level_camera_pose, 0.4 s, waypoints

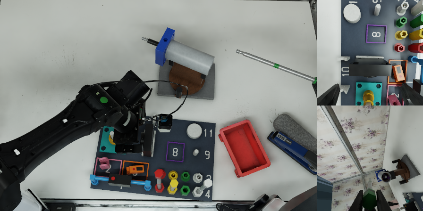R 406 747 332, -50 18 85, -11 96 -26, 18. L -40 868 238, 37 93 -5, -5 -3 -100, 89. Camera 990, 1 94 34, 100 -1 0
R601687333450518585489596474018 L490717309537593495495497400089

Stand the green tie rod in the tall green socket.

R601687333451518585489596474000 L490711315557581487515475404090
